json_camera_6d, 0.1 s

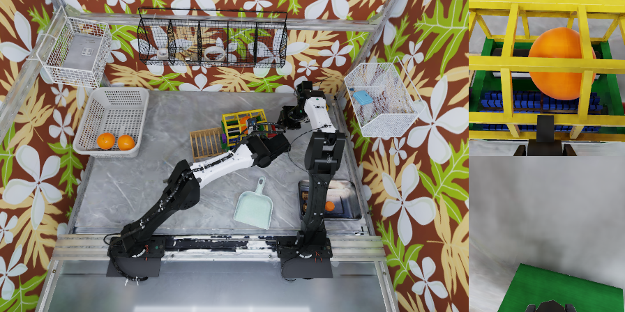R 200 -136 1117, -43 29 86, 19 96 -23, 19. L 60 -61 996, -19 -39 90, 98 -16 13, 23. Camera 981, 2 -49 -87
{"right": {"position": [0.200, -0.136, 1.117], "rotation": [0.882, -0.062, 0.466, 0.187, 0.956, -0.225], "gripper": 0.019}, "left": {"position": [0.060, -0.061, 0.996], "rotation": [-0.095, -0.906, -0.412, 0.977, -0.163, 0.135], "gripper": 0.023}}

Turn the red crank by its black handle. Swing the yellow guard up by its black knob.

{"right": {"position": [0.197, -0.122, 1.144], "rotation": [0.876, -0.081, 0.475, 0.181, 0.969, -0.169], "gripper": 0.014}, "left": {"position": [0.060, -0.059, 1.003], "rotation": [-0.103, -0.917, -0.386, 0.980, -0.161, 0.121], "gripper": 0.019}}
